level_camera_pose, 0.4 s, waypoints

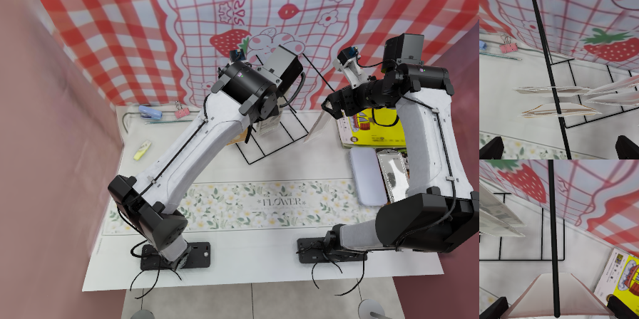R 272 544 410, -28 83 48, 87 2 48, 84. L 10 507 360, -14 82 56, 97 0 25, 95. Camera 799, 1 92 39, 100 -1 0
R568636353472583548587502548084 L503627340486582556597500525095

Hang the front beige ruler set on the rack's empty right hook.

R568636353473583549588500548078 L503627340486582555597500525095
